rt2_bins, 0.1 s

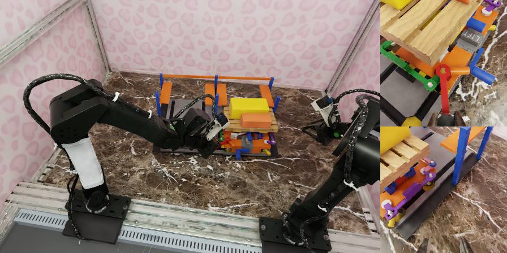R 330 -362 139, 56 59 -58, 72 -69 0, 30. L 247 -49 95, 49 -59 -64, -77 -63 0, 17. Camera -278 -32 746, 67 10 -74, 15 -99 0

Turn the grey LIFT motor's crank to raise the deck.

0 128 128 128 128 128 128 173 128 128 128 128 128 128 223
